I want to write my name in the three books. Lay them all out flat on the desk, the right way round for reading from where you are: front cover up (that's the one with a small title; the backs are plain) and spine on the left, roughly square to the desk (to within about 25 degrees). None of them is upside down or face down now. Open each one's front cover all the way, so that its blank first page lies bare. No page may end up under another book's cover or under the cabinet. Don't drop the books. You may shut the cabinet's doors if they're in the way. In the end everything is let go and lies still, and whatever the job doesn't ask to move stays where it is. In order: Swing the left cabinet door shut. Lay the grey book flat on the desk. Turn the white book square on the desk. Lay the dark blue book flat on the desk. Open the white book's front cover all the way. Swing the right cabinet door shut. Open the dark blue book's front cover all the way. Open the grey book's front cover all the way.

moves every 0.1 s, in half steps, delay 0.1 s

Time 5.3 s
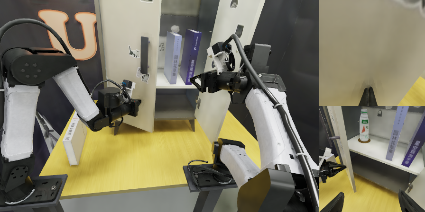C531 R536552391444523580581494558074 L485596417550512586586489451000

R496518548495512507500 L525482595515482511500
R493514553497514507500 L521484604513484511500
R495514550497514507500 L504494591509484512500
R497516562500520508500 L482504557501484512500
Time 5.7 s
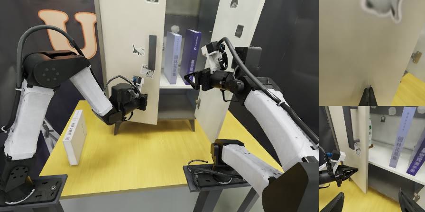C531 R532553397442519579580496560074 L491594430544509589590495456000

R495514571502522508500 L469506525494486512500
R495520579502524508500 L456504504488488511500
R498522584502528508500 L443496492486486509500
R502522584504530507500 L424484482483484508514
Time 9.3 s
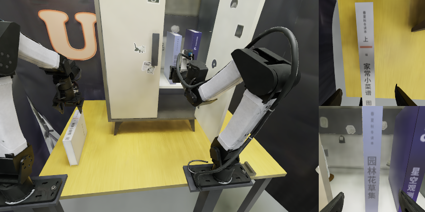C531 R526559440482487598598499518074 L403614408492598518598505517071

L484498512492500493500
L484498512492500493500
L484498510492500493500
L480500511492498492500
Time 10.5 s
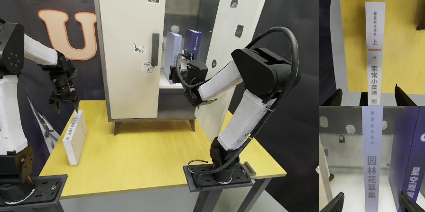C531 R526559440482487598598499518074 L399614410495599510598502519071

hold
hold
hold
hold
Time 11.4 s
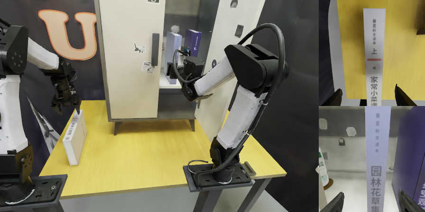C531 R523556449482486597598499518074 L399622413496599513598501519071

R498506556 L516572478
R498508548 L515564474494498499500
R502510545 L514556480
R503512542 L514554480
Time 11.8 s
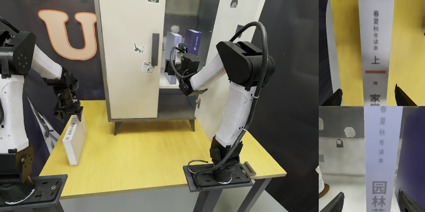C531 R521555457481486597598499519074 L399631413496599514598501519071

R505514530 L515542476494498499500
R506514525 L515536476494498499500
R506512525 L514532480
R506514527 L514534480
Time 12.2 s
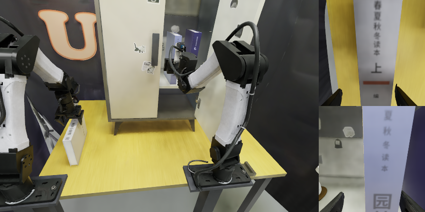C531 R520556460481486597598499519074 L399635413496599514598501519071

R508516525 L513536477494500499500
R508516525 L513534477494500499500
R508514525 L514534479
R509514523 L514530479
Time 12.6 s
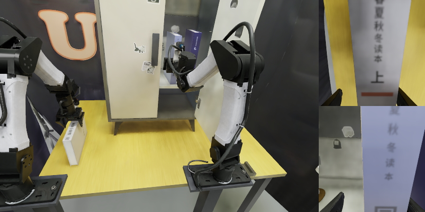C531 R519556464481486597598499519074 L399639413496599513598501519071

R510514516 L514524479
R511516512 L514520479
R510516510496500501460 L514516480496498499460
R510516510496500501460 L514516479496498499460
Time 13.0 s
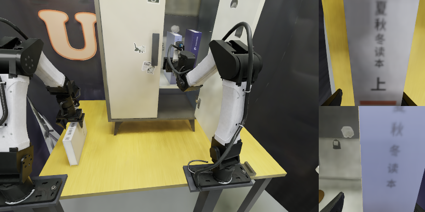C531 R519555465482486597598499518053 L399640413497599513598501519051

R510516510496500501460 L514516479496498499460
R504516507496500501465 L507516478494498501464
R503516505496500501465 L507516478494498501465
R501516506496500499465 L505516478494498501465
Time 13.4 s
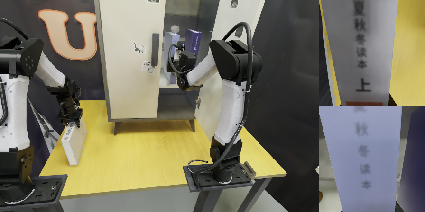C531 R520555465482486597598500518036 L400640413498599513598500519036

R501516504 L507516478494498501490
R500516502 L505516478494498501490
R500514500 L505516478494498501490
R500514500 L503516479494498499490
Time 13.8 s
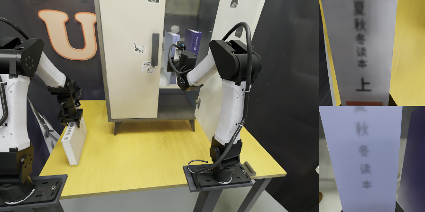C531 R520555466482486597598500519036 L400640413497599514598501519036

R500514500 L503516479494498499490
R500514500 L503516479494498499490
R500514500 L503516479494498499490
R500512500 L503514479494498499490
R500514500 L503516477494498499490
R500512500 L503516479494498499490
R500512500 L503516479494498499490
R500512500 L503516479494498499490
R500510500 L503516479494498499490
R500510500 L503516479494498499490
R500510500 L503516479494498499490
R500510500 L503516479494498499490
R500510500 L503516477494498499490
R500510500 L503516479494498499490
R500510500 L503516479494498499490
R502492498 L503496479494498499490
R501476494 L502478481494498499490
R503470477 L500472484496500493490
R507464459 L499466488499500488490
R514460433 L499460496505504478490
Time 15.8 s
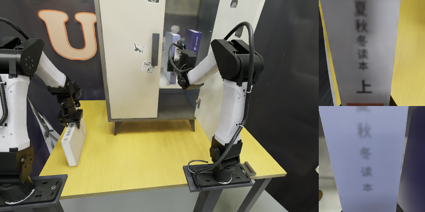C531 R521555465481489598598500519036 L401640411498599510598500519036

R517456412507500503490 L494454499510506469490
R519454401509500504490 L495452497512508462490
R516454396509500504490 L501452496514510460490
R509452410509500504490 L508454500515512466490
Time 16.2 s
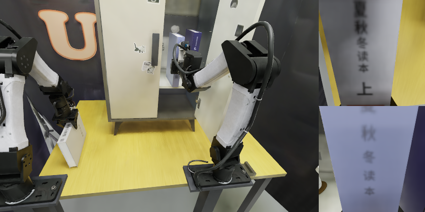C531 R525556453481492598598499519036 L398639409512599511597486519036

R507450410509500504490 L514458499516512462490
R508450406509500504490 L516460498517512457490
R508448408512498506490 L514460499518512459490
R508448406512498506490 L514466499519510457490
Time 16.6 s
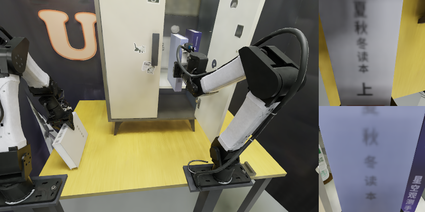C531 R526556440481495598598498519036 L397639405527596510594471518036

R507448402512498506490 L514474497520510452490
R507446410512498508490 L514478499519510455490
R508446408510496508490 L517488492520508451490
R508446406508496508490 L520492489519508447490
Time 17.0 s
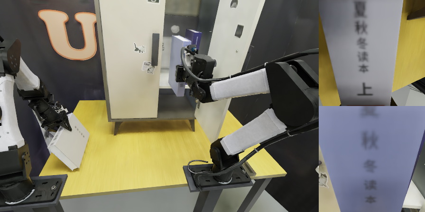C531 R527556428479499598598497521036 L395640402543590513588456515036

R507444421510496510490 L521486495520506452490
R506454427507496511490 L523488493522504450490
R508464425500494510490 L526494486520502444490
R506480419493494508490 L528502479519500440490
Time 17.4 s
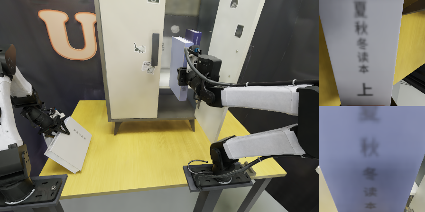C531 R527561416476512596597494525036 L395644399559579516578439512036

R510456426499496515490 L526506478520496442490
R515414439509502523490 L525506482517496449490
R519404449510506526490 L523506485517494455490
R516416460505510523490 L518504490516494464490
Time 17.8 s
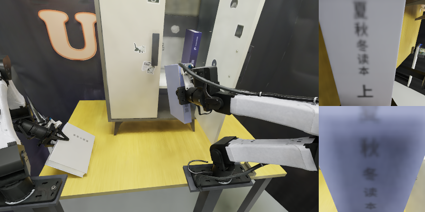C531 R528580404474540588594488533036 L397649393576562521561421511035

R512416471505512521490 L513500495514494470490
R508410482507516521490 L509492502512496481490
R507414492506518519490 L506486509511496487490
R505428503505520515490 L503482512510498492490
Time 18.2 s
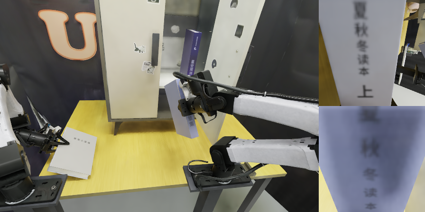C531 R530591396481561577592485535036 L399651391581554523553416511036

R502444510505522511490 L503482512510498492490
R496422519518520516490 L503482512510498492490
R492426526520522514490 L501482514510496492490
R491436533518524508490 L499482515508496492490
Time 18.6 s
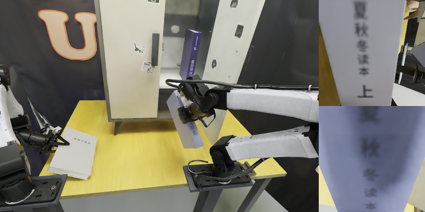C531 R533600392491574567592481533036 L399651390581553522553416510036

R491432535521522510490 L500482516509494494490
R494444538520522506490 L500484516509494494490
R492454547521524501490 L499484515507494494490
R488446548523520503490 L499486513505494495490
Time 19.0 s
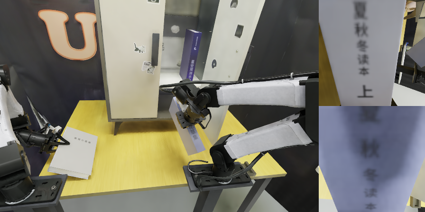C531 R535609391504582558592474530036 L400650391582551524551414508036

R489454552524520499490 L498490509
R490462557525522494490 L497494507
R486454558528520496490 L497496505
R490462564529520493490 L498498502
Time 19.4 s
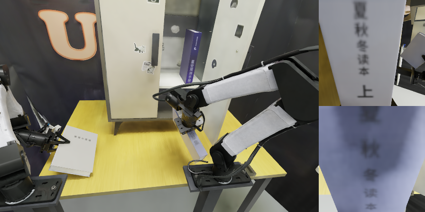C531 R538616390517586549589465529036 L400649392583550526549413508036

R488470574530520489490
R486462573533518493490
R494472573532518489490
R499480580533518484490
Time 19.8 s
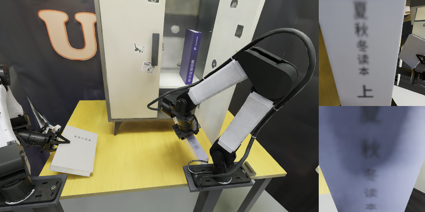C531 R541625390532586541585455528036 L399649392583550527549413508036

R495472579534516486490
R505478577533516480490
R507486585534514478490
R502478584537512482490
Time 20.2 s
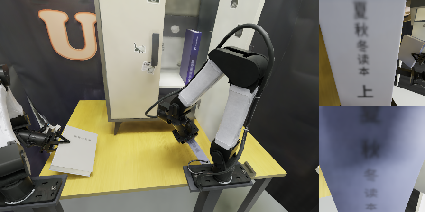C531 R545633392546582534579445525036 L399649392583550527549413508036

R512484581536510478490
R517490586537510471490
R510482584538508477490
R518484582537506473490
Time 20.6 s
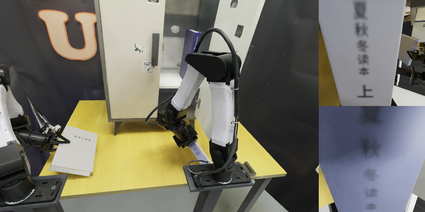C531 R550642394559576528572435524036 L399649392583550527549413508036

R525488585536506469490
R516480582537504473490
R522478581537502471490
R529482584538500469490
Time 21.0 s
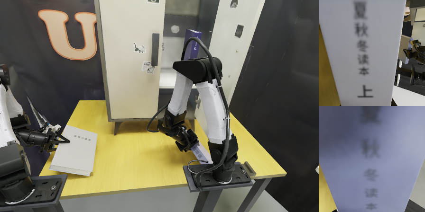C531 R556648395568569524565428523036 L399649392583550527550414508036

R540490587537502463490
R545492582533502464490
R526484570530500477490
R520482563526500480490
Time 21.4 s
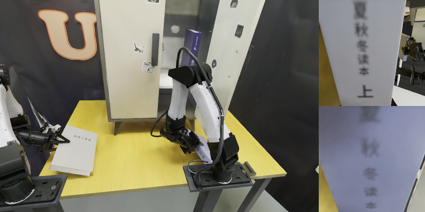C531 R565652401580555525552416517036 L399649392583550527550414508036

R517484560525500482490
R519486559523500483490
R518484553521500485490
R513484550520500487490
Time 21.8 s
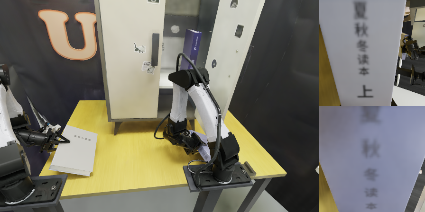C531 R569654403585547525545412514036 L399649392583550527550413508036

R509484549520498489490
R507482548518498490490
R502480547517498492490
R500480547517498494490
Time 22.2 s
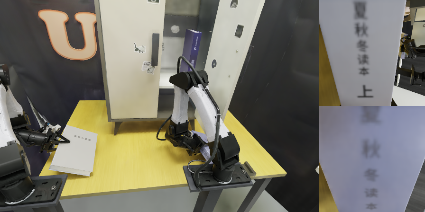C531 R572655404587543524541410513036 L399649392583550527550413508036

R502482545517498492490
R506482544517498492490
R501482543515498495490
R497480542516498497490
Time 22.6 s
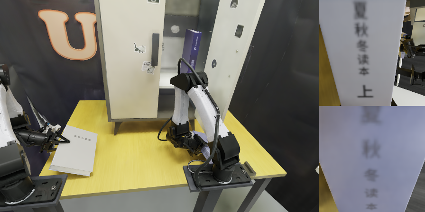C531 R574656404588540524539409512036 L399649392583550527550413508036

R493478541516498497490
R491478541514498499490
R491478541514498499490
R491478541514498499490
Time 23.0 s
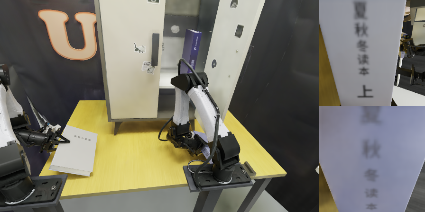C531 R575656405589540524538408511036 L399649392583550527550414508036

R490478537514496499490
R489478533514496499490
R490478527512496499490
R491478525512496497490
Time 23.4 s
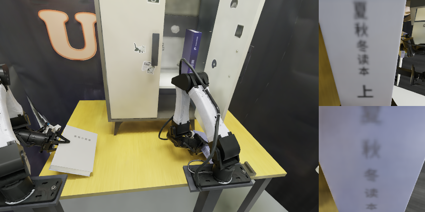C531 R574656406588540524538408512036 L399649392583550527550414508036

R493480522512498497490
R495482515511498495490
R498484511511498495490
R501486506509500496490
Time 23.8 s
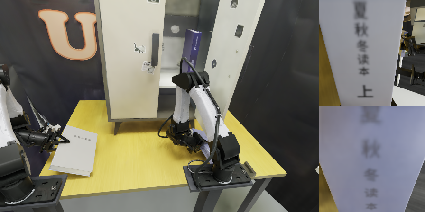C531 R573655408588541525539409510036 L399649392583550527550414508036

R503488503507500494490
R502490502505500495490
R504494499
R503496497
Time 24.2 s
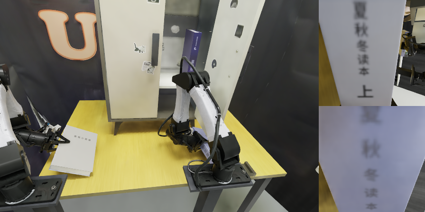C531 R573654409588539527539408505036 L399649392583550527550414508036

R502498498
hold
hold
hold
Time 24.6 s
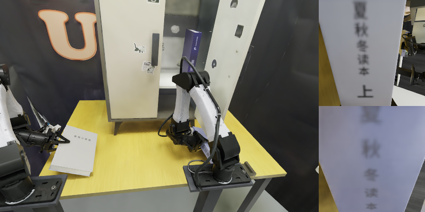C531 R574654409589538527538407506036 L399649392583550527550414508036

hold
R502506500494508501490 L498510498496508499490
R504512499492516500490 L498522498490516500490
R504520499492524502490 L494532501494516499490
R507534494495530503490 L496546499498512500490
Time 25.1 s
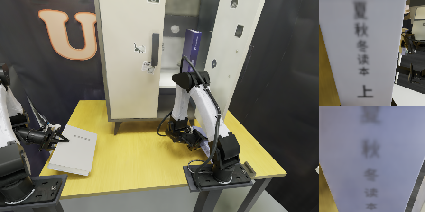C531 R573652411590536523535407509036 L398648393583550523550414509036

R510544481496526509514 L501548487496508499514
R509550475499518513505 L505546485493506497510
R506546472495512515511 L501544487493506497531
R502552471491512516500 L497550488496506499521
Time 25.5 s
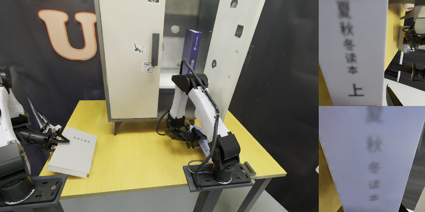C531 R573653413592536517536407504044 L397651393584550522549413507056

R503556467488510519512 L495554485496506501533
R502558465484510520509 L492554483495506503523
R500560461482510520512 L473550479494508510513
R499560459480510523508 L452546478493508516500
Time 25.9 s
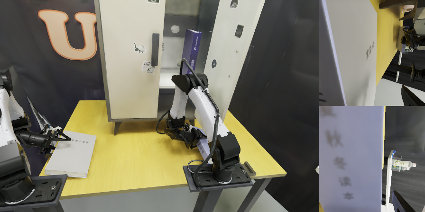C531 R572655414590539518539408503060 L396654394585548522548412508090

R480560455480510529505 L437536473492510526500
R460558449478510538500 L433528468489512533500
R440554450479510544500 L447498465483516543500
R423548450478508550500 L452464470481520551500
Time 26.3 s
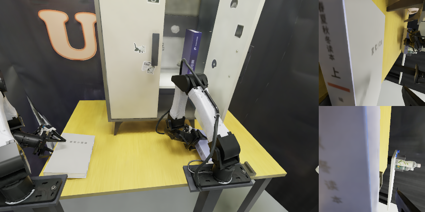C531 R569658412588545516545411506065 L389654392580556522555417510092

R436538459483510543500 L464466475483516543500
R444516471491510541500 L483474477477516544500
R452500476496508538500 L508490463467514546500
R447480481500504539500 L540502469465514555480
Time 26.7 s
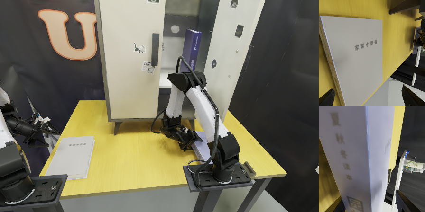C531 R562657411582556516555417508065 L386642392570569518569428509092

R442470486505500540500 L552506484469510562480
R453488484500502535500 L533520482470504548490
R459496481496502536506 L533532480467496544481
R461502474494500536506 L534542486472494549482
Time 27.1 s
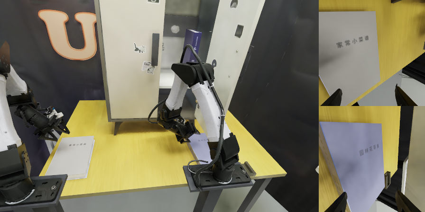C531 R557646414576560524561421501068 L396639394555583512583444507062

R457500475494498536500 L541538489474494551491
R451490482497494540500 L544532496477494552481
R451486484497492542500 L539534501478490556481
R457490481495492540500 L531534501480490556491
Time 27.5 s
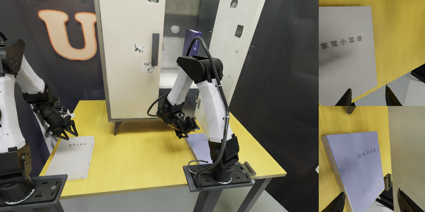C531 R554638415571563531567426497071 L408640395543590506590457507040

R454488486497490542500 L531532503484488559482
R454486488499488541500 L529530512487486562482
R456490487497486540500 L524526517491488559491
R456488494500484539506 L525520529495488561481
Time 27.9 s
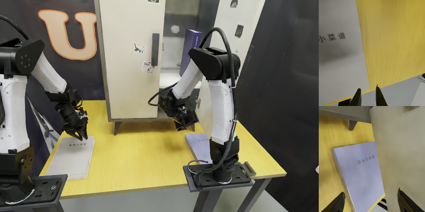C531 R551626418561566543576436490071 L423641395524597498597476509018

R456488494500482539506 L526522535496488564482
R456492494498482537500 L523530532496490562500
R455484500502478538500 L497536523499490551500
R454478506507476539500 L469534519503488540500
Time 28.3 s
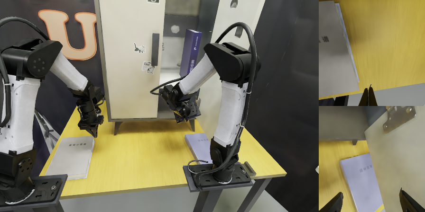C531 R548616421552565555583446486076 L434640398508600496599492509000

R459492501501476533500 L458530515504490534500
R458488505503474532500 L460528515501494531500
R459486509507472531500 L462528513500498529500
R462496506502474528500 L464528514502498528500
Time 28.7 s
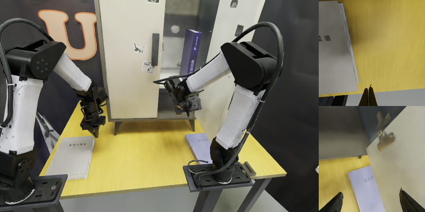C531 R545605424542560568589457483076 L432641398504600496599496513000

R464490512506472527500 L467526507502500526500
R463486518510470528500 L471516508503500522500
R464498512503472524500 L476506512504500518500
R461490517507470523500 L484500512505500511500
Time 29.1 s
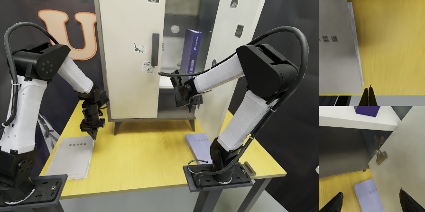C531 R545596427536553577592466481076 L429644398497600495599503514000

R458484524515466523500 L489500507504502507500
R459470530524464523500 L494502501
R461466529525462519500
R459470530524462515500
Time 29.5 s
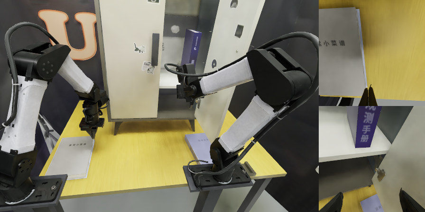C531 R544585431529538588595479478076 L428644400493600497599507514000

R458470530525460513500 L501502496
R458470530526460508500 L501502496
R457472528526460506500 L501502496
R457474526525460503500 L501502496
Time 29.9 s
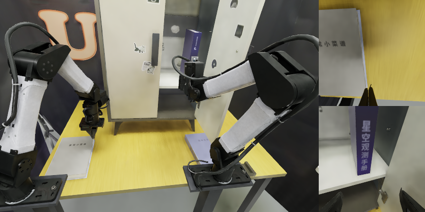C531 R545572435523517596597492478076 L427644400493600497599508514000

R457480526524460499500 L501502496
R454506523511462493500 L501502496
R454516523506462490500 L501502496
R453512521510462492500 L501502496
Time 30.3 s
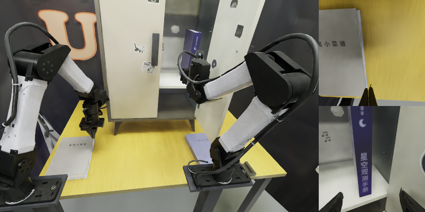C531 R546562438520499598598500480076 L427644400493600497599508514000

R455508520510464492500 L501502496
R455516518506464488500 L501502496
R455518518506466488500 L501502496
R457516518506466488500 L501502496
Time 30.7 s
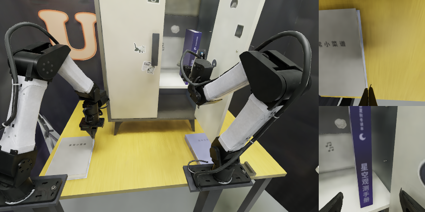C531 R547558439519489598598504481076 L427644400493600497599508513000

R455522518503466487500 L501502496
R456522516503468485500
R458520515503468485500
R460522515503468485500
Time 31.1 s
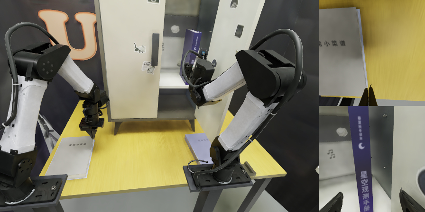C531 R548555440518482597598506482076 L427644400493600497599508513000

R456526516499468486500
R452532515495468485500
R452532513495468485500
R452530513495470485500
